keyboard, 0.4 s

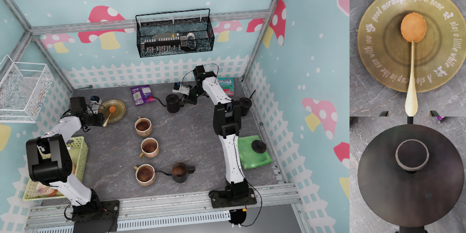R 29 837 648, -60 80 6, 13 3 99, 17. L -415 840 544, 8 82 57, 99 1 -16, 35. Camera 933, -2 84 55, 100 2 0

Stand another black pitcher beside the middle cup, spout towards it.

R> x17
